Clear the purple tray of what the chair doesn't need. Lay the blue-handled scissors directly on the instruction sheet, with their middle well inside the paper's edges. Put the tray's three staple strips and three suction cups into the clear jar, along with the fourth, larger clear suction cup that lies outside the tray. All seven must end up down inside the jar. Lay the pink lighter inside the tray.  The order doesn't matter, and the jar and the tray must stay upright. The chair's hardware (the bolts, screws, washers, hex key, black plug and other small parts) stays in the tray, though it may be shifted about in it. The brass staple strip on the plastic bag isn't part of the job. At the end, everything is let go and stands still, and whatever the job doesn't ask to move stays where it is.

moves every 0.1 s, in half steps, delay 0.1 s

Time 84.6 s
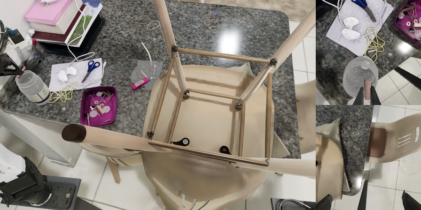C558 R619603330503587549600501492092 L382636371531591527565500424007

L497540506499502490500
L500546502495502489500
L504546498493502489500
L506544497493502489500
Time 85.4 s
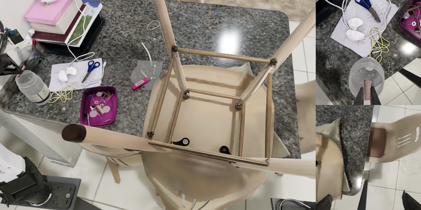C558 R619603330503587549600501492092 L380638372532590529564502423007

L506532497493502491500
L504516498497500494500
L502504500
hold
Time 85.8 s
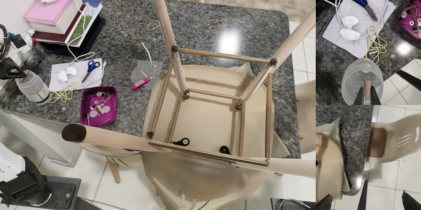C558 R619603330503587549600501492092 L381642372535590526564498423007

hold
hold
L500506500
L500512500
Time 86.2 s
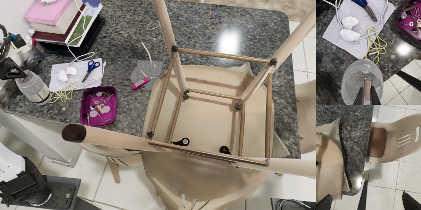C558 R619603330503587549600501492092 L381642372535590527564498423007

L500516498
L500516500
L500510500498500500514
L500504498498500500507
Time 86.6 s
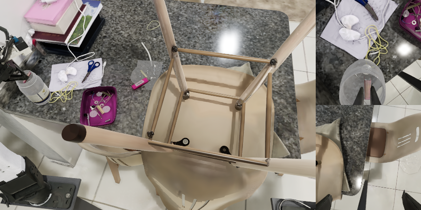C558 R619603330503587549600501492092 L381644372535590527564498423010

hold
hold
hold
hold
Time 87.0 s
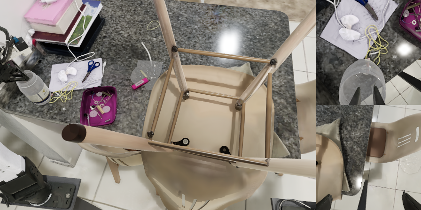C558 R619603330503587549600501492092 L381645372535590527564498423015

hold
L500484502
L498466504
L524462499499500506500
